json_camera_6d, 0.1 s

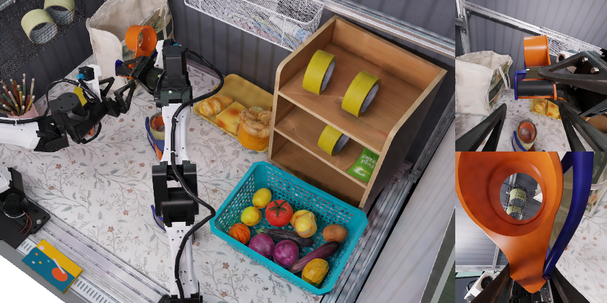R -257 -220 1322, -76 -34 55, 41 42 81, 46. L -287 -183 1331, 54 -71 46, 80 26 -53, 77. Camera 1248, -1 -59 -81
{"right": {"position": [-0.257, -0.220, 1.322], "rotation": [0.507, -0.843, 0.178, 0.407, 0.416, 0.813], "gripper": 0.046}, "left": {"position": [-0.287, -0.183, 1.331], "rotation": [-0.255, -0.656, -0.710, 0.804, 0.264, -0.533], "gripper": 0.077}}

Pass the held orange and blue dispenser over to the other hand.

{"right": {"position": [-0.257, -0.220, 1.322], "rotation": [0.507, -0.844, 0.177, 0.408, 0.415, 0.813], "gripper": 0.002}, "left": {"position": [-0.277, -0.200, 1.321], "rotation": [-0.312, -0.646, -0.696, 0.772, 0.255, -0.583], "gripper": 0.076}}
